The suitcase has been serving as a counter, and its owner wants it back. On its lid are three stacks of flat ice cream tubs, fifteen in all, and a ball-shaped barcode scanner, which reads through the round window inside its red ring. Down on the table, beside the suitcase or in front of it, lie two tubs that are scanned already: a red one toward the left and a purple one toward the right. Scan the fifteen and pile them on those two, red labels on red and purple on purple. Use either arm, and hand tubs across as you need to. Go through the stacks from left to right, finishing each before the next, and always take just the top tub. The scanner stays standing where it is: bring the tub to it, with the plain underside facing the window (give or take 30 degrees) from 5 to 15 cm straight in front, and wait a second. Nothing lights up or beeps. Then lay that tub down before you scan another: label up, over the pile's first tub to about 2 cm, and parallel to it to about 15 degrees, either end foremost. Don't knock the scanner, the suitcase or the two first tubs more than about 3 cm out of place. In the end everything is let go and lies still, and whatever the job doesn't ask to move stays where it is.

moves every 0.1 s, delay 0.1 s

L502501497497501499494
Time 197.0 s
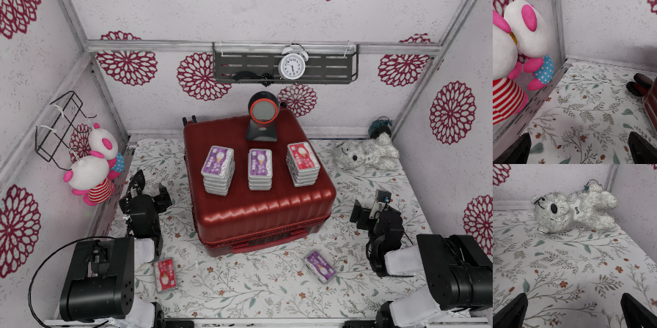C551 R610701374521530593598495480092 L426691379465526590593500536094

L504501495495503499494
L510493489492506498500
L516484484490509497500
L523468481491511496500
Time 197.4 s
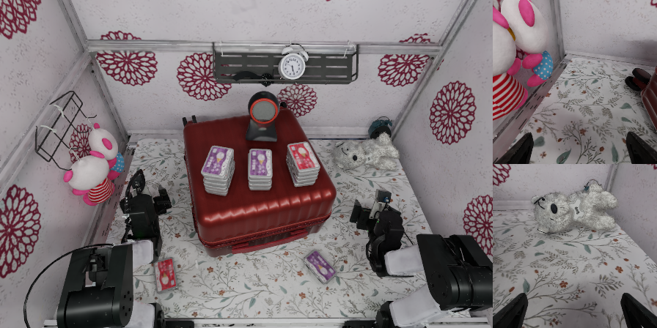C551 R610701374521530593598495480092 L427690377467530590594501534090

L526459480491512496500
L529450479492512496500
L532448477493513496500
L535446475494513496500
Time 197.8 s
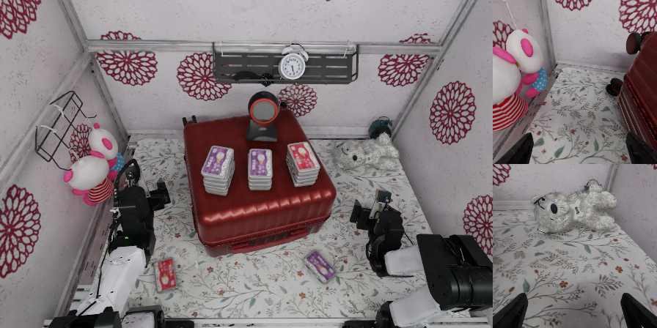C551 R610701374521530593598495480092 L433670372476529593597499525090

L535445474495513496500
L538443473495513497500
L539441473496513498500
L545445475498512500500
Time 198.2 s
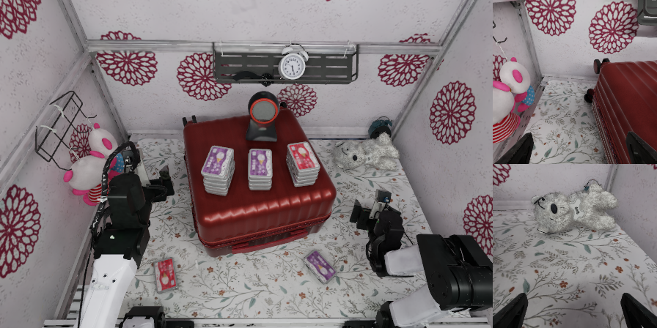C551 R610701374521530593598495480092 L444647366489527596599497512090

L547451477499511501500
L553466482499510503500
L555474487500509504500
L552485491499508504500
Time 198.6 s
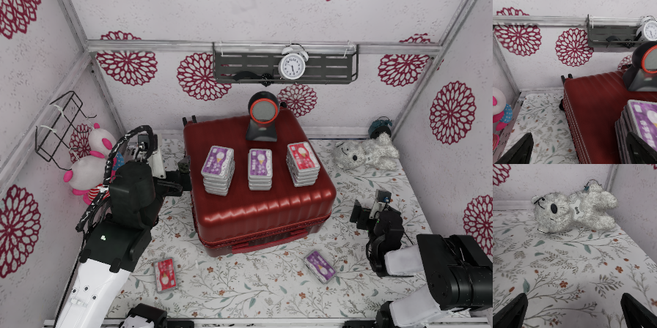C551 R610701374521530593598495480092 L464628359508523597600497492090

L547493495499507503500
L532494496499505501500
L523493495500504500500
L509489495
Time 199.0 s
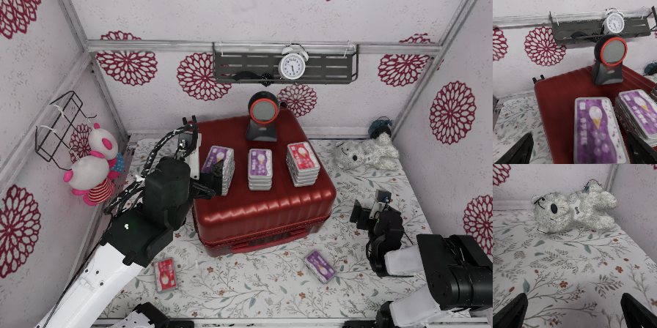C551 R610701374521530593598495480092 L482628358520527594598502479090

L502488497
L498491499
L498492499
L498492499
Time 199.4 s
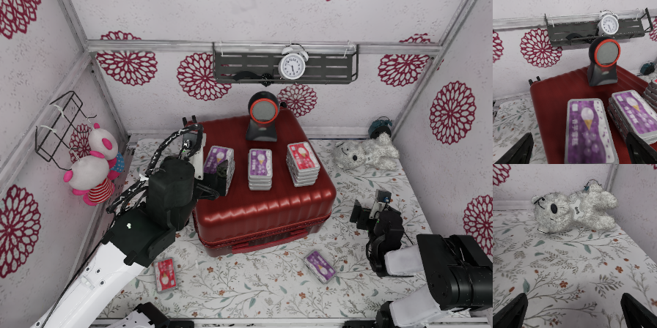C551 R610701374521530593598495480092 L484627358521526594597502478090

L498492499
L498494499
L499497499
hold
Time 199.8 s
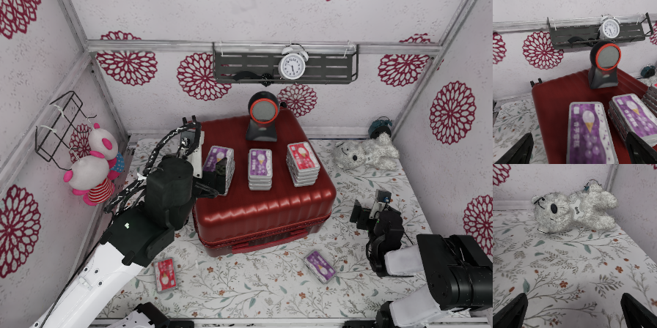C551 R610701374521530593598495480092 L483625358520525595598501479090

hold
hold
hold
L501502496501499499500
L502505492502498499500
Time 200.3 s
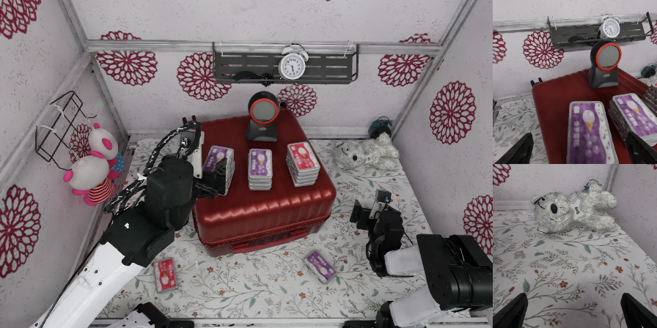C551 R610701374521530593598495480092 L483626357520525595598501479090

L507511492503499498500
L510517496503500497500
L510520506502501498500
L509519512
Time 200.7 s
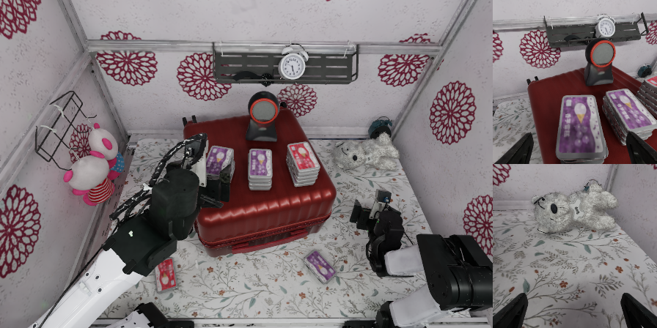C551 R610701374521530593598495480092 L486629355521524595598500478090

L505515514501501499500
L504515513
L501515511499501501500
L500516509498500502500
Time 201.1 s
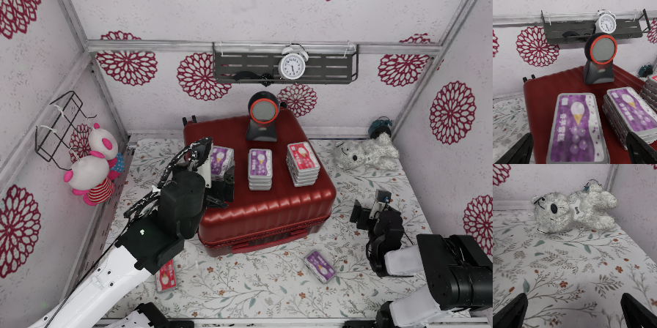C551 R610701374521531593598495480092 L487633357521523595598499479090

L501513506
L500511505
L500509504
L500509503
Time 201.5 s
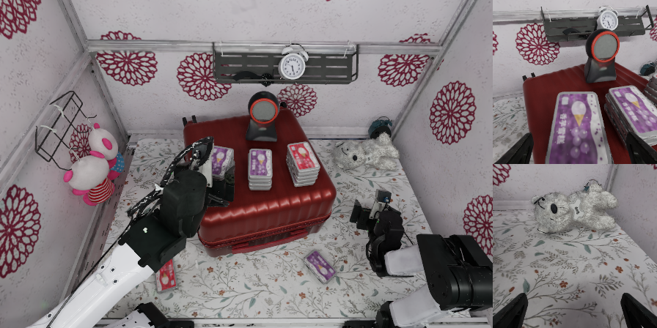C551 R610701374521531593598495480092 L487634358520525595598500479090

L500509503
L500509503
L500507503
L501503502
hold
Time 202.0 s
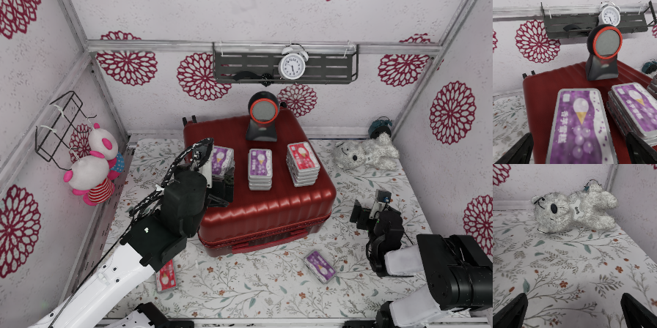C551 R610701374521531593598495480092 L487636359520526595598500479090

hold
hold
hold
hold
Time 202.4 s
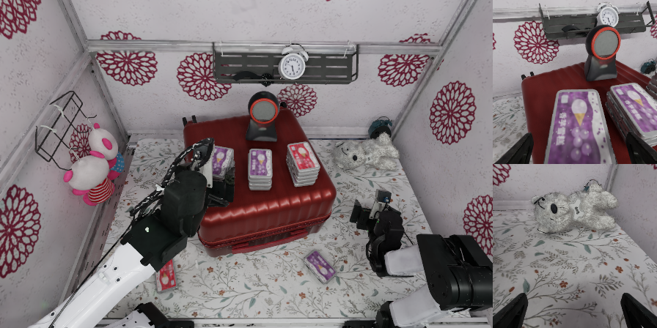C551 R610701374521531593598495480092 L488636359521525594598501478090

R497500499498498498494 L499501500500500500461
R493500498495495496494 L499501500500500500461
R486490497493490491500 L500500500500500500479
R480480498492485487500 L500500499500500500491
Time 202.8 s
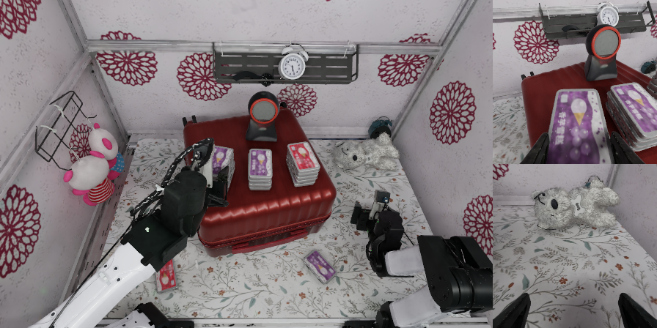C551 R609702373520533592598492481087 L488636359521525594598501478059

R473462500493480483500 L500500499500500500491
R469452502494477481500 L500500499500500500491
R466442501496476480500 L500497498499500501490
R465439499497476480500 L500494497497501502490
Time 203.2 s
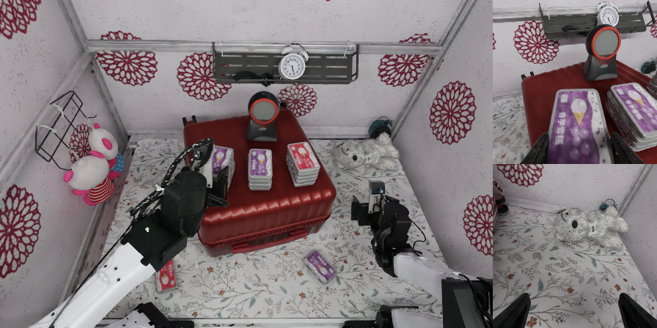C551 R602687374508531595597477499087 L488636359521525594598501478059

R464438497497477479500 L508481497500510507490
R463436496499478479500 L516468498502519512490
R460435494500479478500 L525458499510531516490
R459435493501480478500 L533453499517540518490
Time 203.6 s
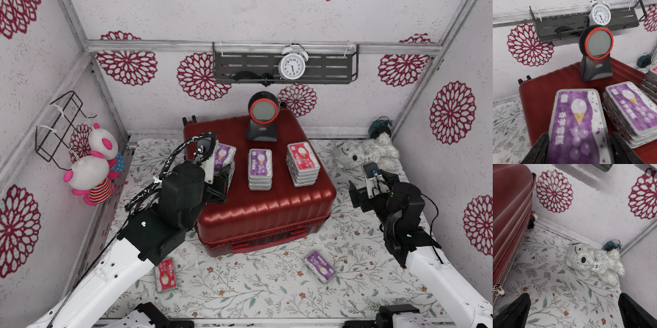C551 R591663375493527596589459518087 L489632360528527592595507469059

R455435491502480477500 L534463499520543520490
R454436490502480477500 L535469499521545520490
R450442490502480476500 L532473498523544519490
R449449490502481475500 L530474497524544517490
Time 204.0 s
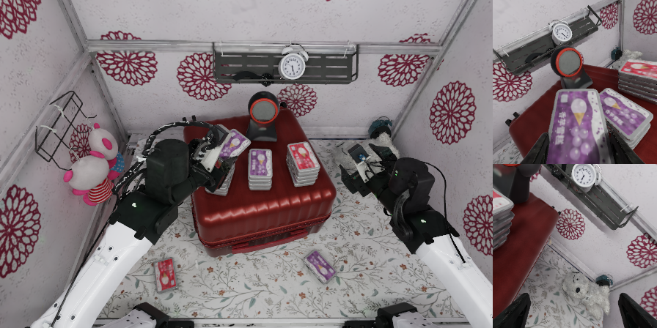C551 R575638373476523594573440533087 L495626364554525580575529441059

R442462490503481474500 L527476495525544516490
R438470489504482473500 L526478495525544515490
R434482490505482474500 L523483494526544515490
R434489491506483475500 L522489493525544514490
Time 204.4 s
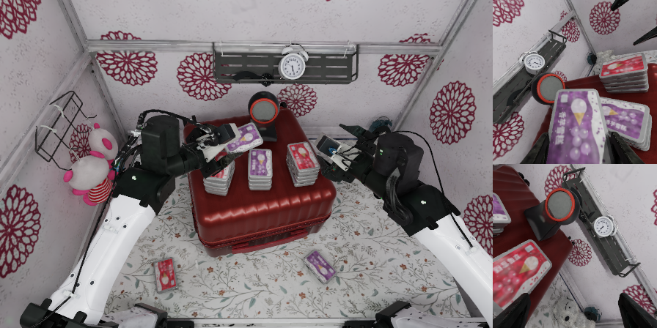C551 R553624370459526587547424545087 L501623368577524560542552426059

R444497493506486479500 L520495492524543513490
R453499495506488484500 L518499491523542511490
R470498497504493491500 L517502491523540508490
R480495499503496496500 L515505491522538506490
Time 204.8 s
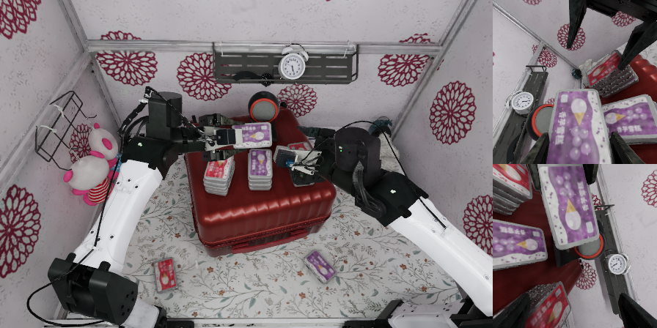C551 R532626367449533579521415549087 L506622371591526533504572431059

R491491500503499499500 L515505492518532504490
R496488500 L514504493515526502490
R499488501503500501500 L510500495509517500490
R500487501503500501500 L509495498505510498490
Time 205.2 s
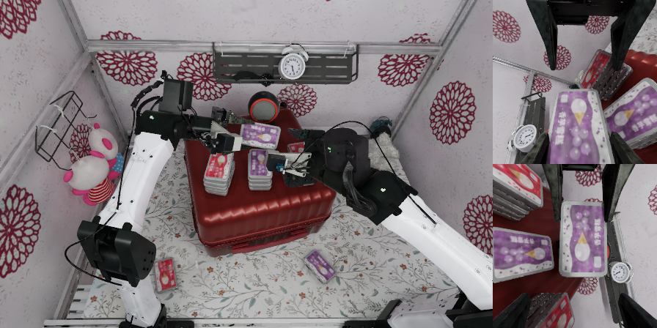C551 R529627367447534578517415549087 L510624375595528513482584449059

R500489501 L507493496501506498490
R500488500 L505494493499505497490
R500490500 L504495492498504498490
R500494501 L504496492497504498490
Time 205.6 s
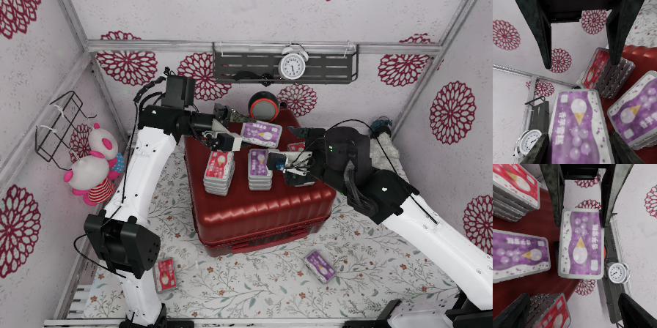C551 R529625367447533578517414548087 L511624376596528511480587455059

L504496492497504498490
L504496492496504498490
L503497493497503498490
L503499495497502498490
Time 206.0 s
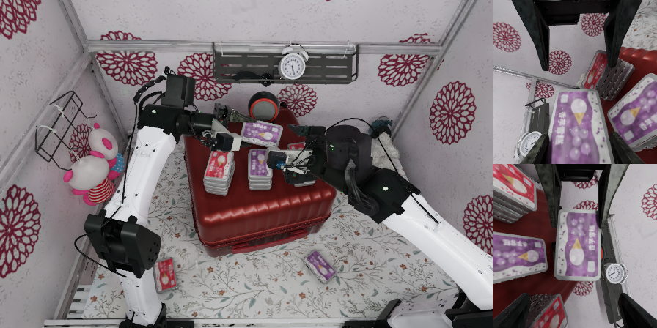C551 R529624367447532578518414547087 L511623375596527509480587454059

L503500497
L502501498
L501501499
hold
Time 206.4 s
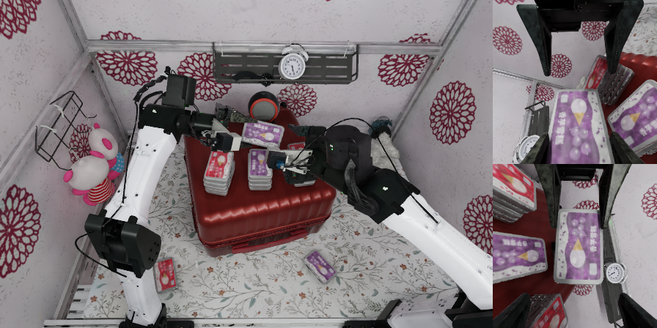C551 R529624367447532579518414547087 L512623374596526507481586453059

hold
hold
hold
hold
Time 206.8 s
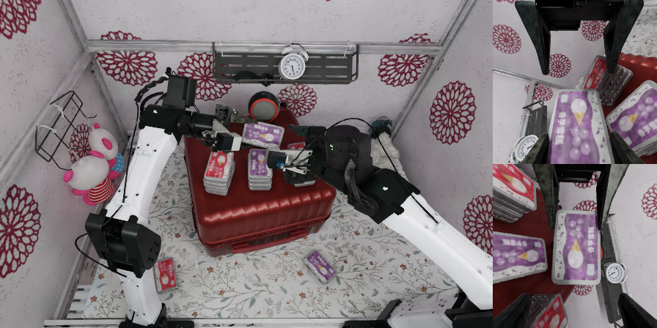C551 R529624367447532579518414547087 L512623374596526507481585452059

hold
hold
R496499506500501502500
R492499512500503504500
R487500517499503504500
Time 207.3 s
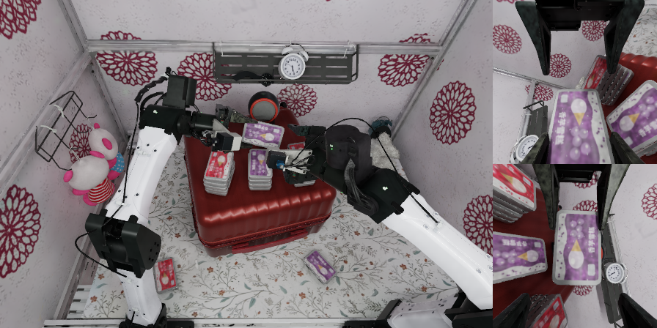C551 R528624368447532579518414547087 L512623374596526507481586452059

R485501518499503504500
R485500514500502503500
R487499510
R490498506500500502500
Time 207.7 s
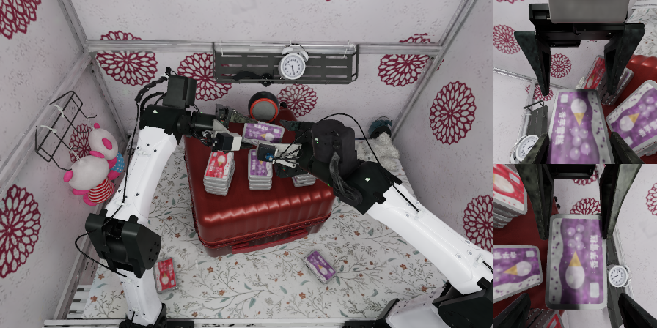C551 R525626373449533580519414548087 L512623374596526507481586452059

R492497504
R495497502
R496499501
R497499500
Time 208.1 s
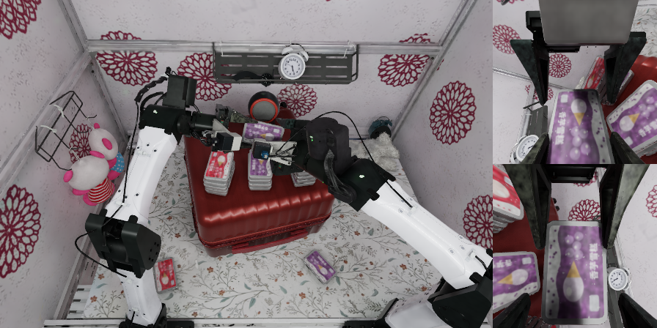C551 R522626374449532580519414547087 L512623374596525507481586452059

R497499500
R497499500
R497499500
R498499500
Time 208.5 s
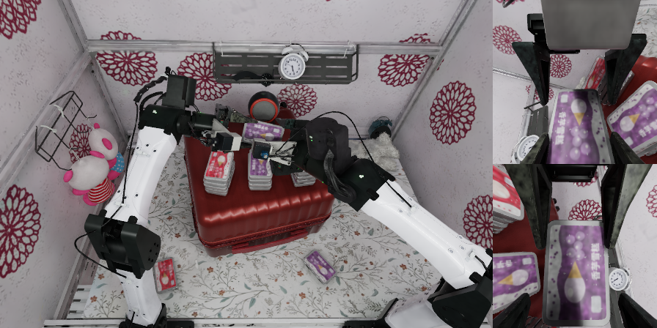C551 R522626374449532580519414547087 L512623374596525507481586453059

hold
hold
hold
hold
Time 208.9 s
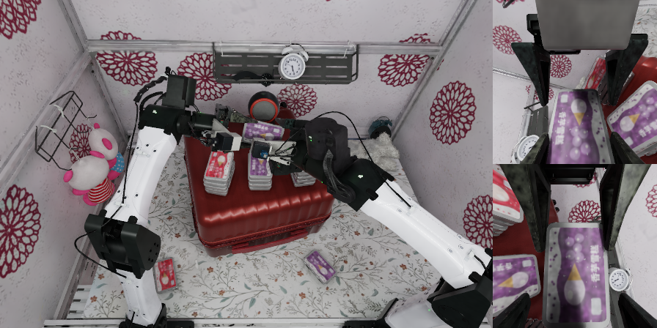C551 R522626374449532580521415548087 L512623374596525507481586453059

hold
hold
R500500500500500500463
R500500500500500500463
R500500500500500500481
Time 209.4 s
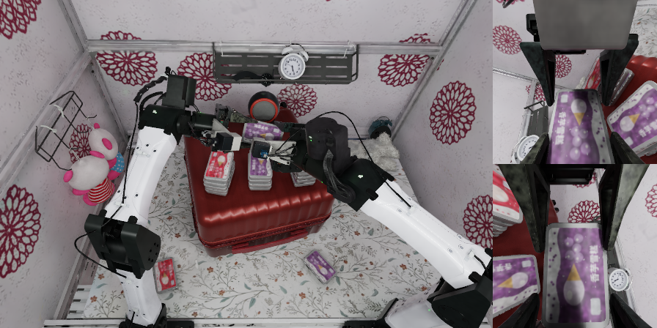C551 R522626374449532580521415548064 L512623374596525507481586452059

R500500500500500500492
R500501500500500500492
R500500500500500500492
L500501500500500500522
L500501500500500500522
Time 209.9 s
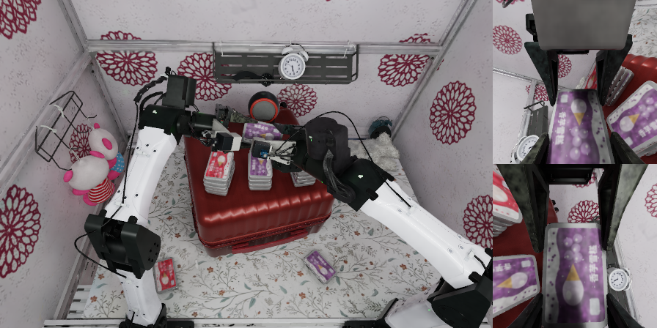C551 R522626374449532580521414547059 L512623374596525507481586452062

L500501501500500500515
hold
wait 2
R507501498 L494500497499501501509
R514502497500499500490 L488501494498502501509
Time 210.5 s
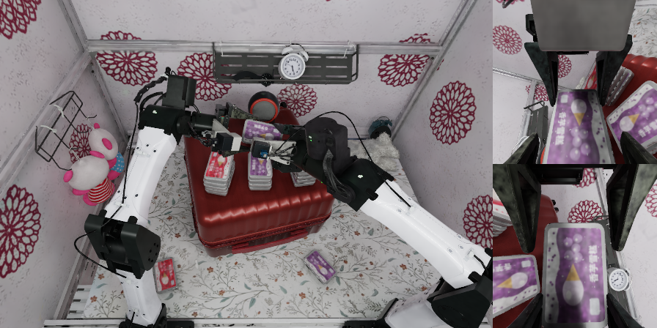C551 R522626375449532580521414547059 L512623374596525507481586453080

R530506482494500501490 L475498490491497502506
R545507468490502502490 L464498489483492504500
R555510446483506507490 L459497497475479505500
R557515432478509511490 L462492502471469506500
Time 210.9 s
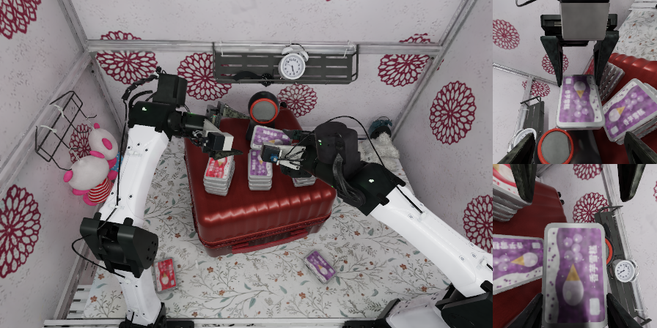C551 R530628370450536579522418552059 L505622372595529510481582446086

R552531428474511513490 L470496503467462506500
R547546432472513513490 L475498503466458505500
R541562438471513512490 L477506504466455503500
R539570443470514511490 L478510506466454502500
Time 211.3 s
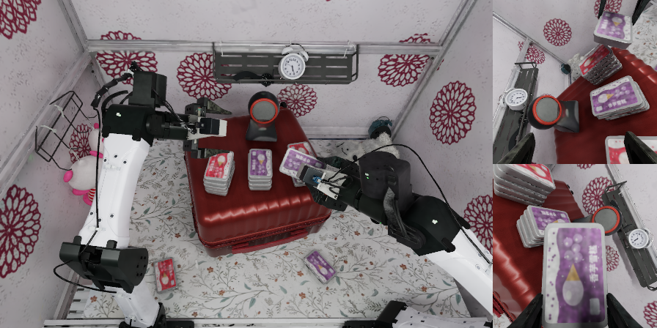C551 R545632348451544575539434564059 L496618370586539531499564423086

R537573449470515510490 L479515504467453500500
R535572452471515511490 L481516502469453499500
R531575458472515511490 L481519499470452499500
R528577463472516511490 L480519497472451498500
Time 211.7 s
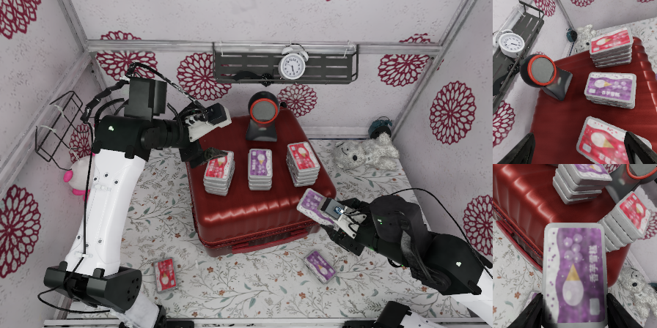C551 R555649333453556568552455573059 L492620368571551548528543414086

R519578474473516511490 L479521494473450498500
R512577483474516512490 L478524492473449498500
R506580492476515511490 L478525490475449498500
R503576498479515512490 L477524489476449498500
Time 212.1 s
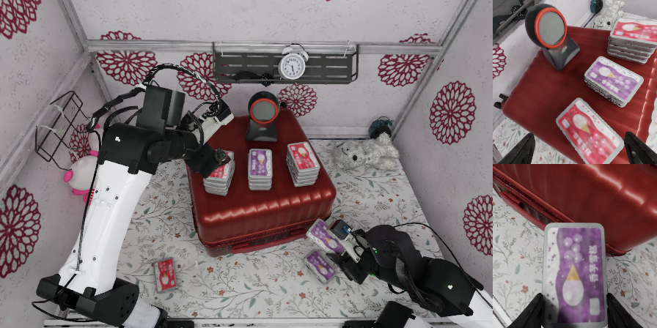C551 R563676324459570558569482570059 L489626364546567559567518428086

R500565502485512510490 L479521488480450498500
R499557504490509508490 L480519487482451498500
R498546504495506505490 L486520491484459498500
R500540503497504503490 L491519496487467499500
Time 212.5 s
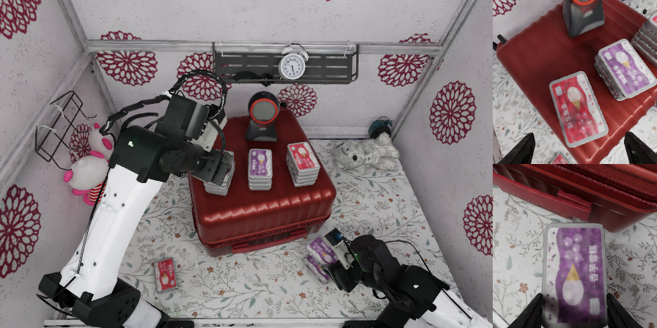C551 R565699323463578550578498562059 L487631357524578558591504458086

R500531501498502502490 L497512501492479500500
R501526500499500501490 L503506505497490501500
R502521498499500500490 L502502506500495501500
R503519497498499499490 L500501506501496502500
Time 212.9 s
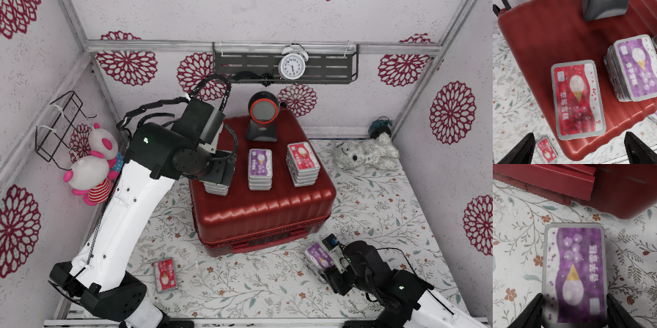C551 R565709324463579549580500560059 L487634356515582554597499474086

R504517495498499498490 L499502506501497502500
R505517493497499498490 L499502506501497503500
R505514493497499498490 L498502507501497503500
R504511494498499498490 L498501507501497502500
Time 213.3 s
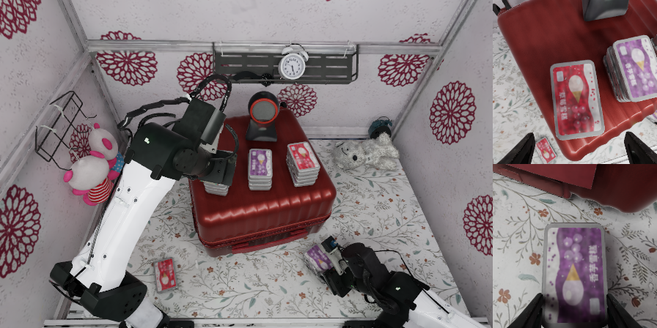C551 R566712323464580548580500560059 L487634356515582555597499475086

R503508495 L499502506500498502500
R503508496 L500501505
R503508496 L500500503
R503508495
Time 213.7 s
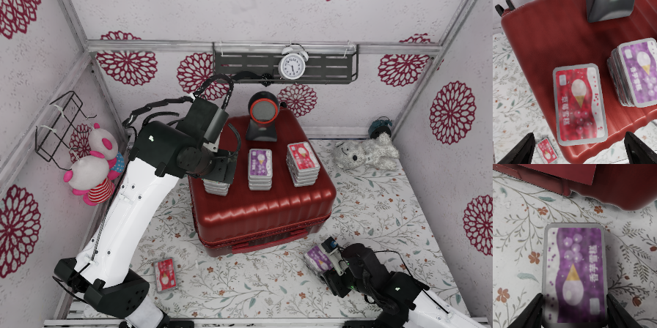C551 R566712323464580548580500560059 L487634357512582555597501477086

R503508496
R502505497
R501502499
hold
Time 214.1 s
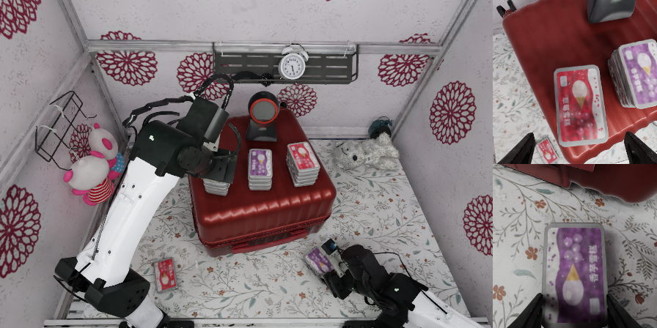C551 R567714322465581547580500560059 L487634357512582555597501477086

hold
R500500499500499500522 L499501501500494500500
R500500499500499500522 L498501502500489500500
R500500499500499500515 L503505510501488499500
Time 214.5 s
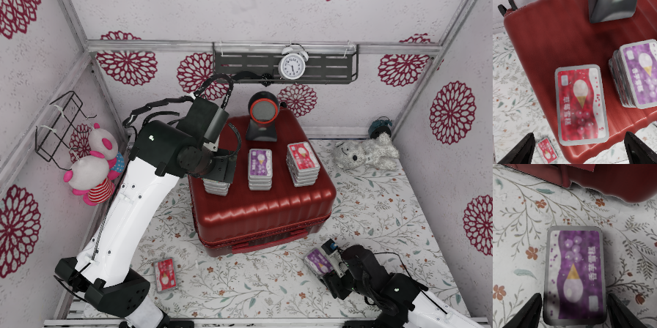C551 R567714322465581547580500560072 L487634357511582556598501479086

L508510517502489498500
R504500495497500498500 L508514520501494499500
R508499491495500496500 L508516521500499499500
R515489483493501494500 L505516517
